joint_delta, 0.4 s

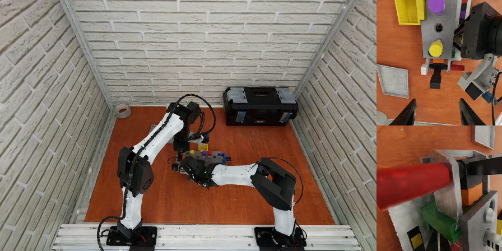R joints 59 114 67 -9 29 -34, 308 52 38, 66 17 -73, 75 -16 64, 3. L joints -32 113 114 -87 -4 57, 331 107 180, 8 3 -100, -100 -1 -8, 53. Camera -118 80 895, 62 0 -78, 0 -100 1

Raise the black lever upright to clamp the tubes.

R519515532507473514501 L500500500500500500501
